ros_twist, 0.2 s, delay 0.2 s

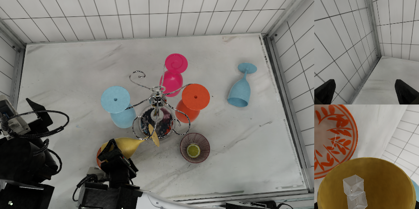R 241 131 128, 81 9 -58, 51 39 77, 80. L 329 365 325, 80 59 -13, 54 -80 -27, 92. Camera 162 26 802, 32 -5 -95, -8 -100 2

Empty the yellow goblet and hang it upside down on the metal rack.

right_twist: {linear: {x: -0.010, y: 0.042, z: 0.005}, angular: {x: -0.62, y: -0.14, z: 0.16}}
right_gripper: {position: 0.074}
left_twist: {linear: {x: 0.000, y: 0.000, z: 0.000}, angular: {x: 0.00, y: 0.00, z: 0.00}}
left_gripper: {position: 0.092}
